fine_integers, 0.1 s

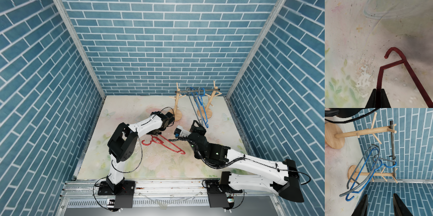R 259 -126 283, 98 -6 -21, 20 -14 97, 33. L 320 135 103, 31 44 -84, 16 -90 -41, 7. Camera -124 65 892, 63 -2 -77, -2 -100 2
25927,-12626,28325,14950,12450,11446,3315,31960,13503,10270,-26480,-1258,-4688,735

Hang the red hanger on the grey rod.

23368,-12187,28807,15351,12301,11458,3382,30877,14754,10517,-25783,-1372,-4345,0
